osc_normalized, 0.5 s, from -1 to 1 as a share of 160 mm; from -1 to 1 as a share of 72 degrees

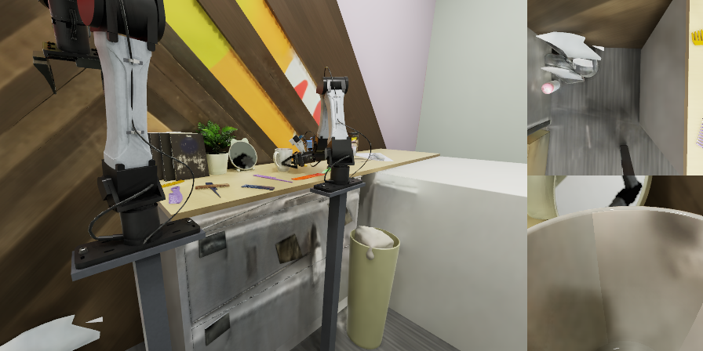R 358 -391 46, 76 61 -22, 63 -78 -2, 91. L 273 358 309, 44 0 -90, 0 -100 0, 92. Camera -448 375 230, 77 -60 -22, -62 -79 -1

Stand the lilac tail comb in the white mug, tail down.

[-0.148, -0.208, 0.165, -0.029, -0.015, 0.001, -1.00, 0.000, 0.000, 0.000, 0.000, 0.000, 0.000, -1.00]
